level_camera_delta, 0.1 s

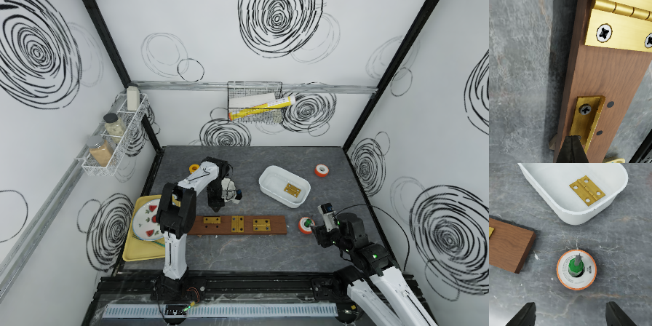R 310 758 318, -24 71 66, 94 0 33, 59. L -109 826 417, -2 96 -28, 18 -28 -94, 0. Camera 900, 2 77 64, 100 -2 0

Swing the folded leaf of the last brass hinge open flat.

R500500500500500500499 L492493495493512493501
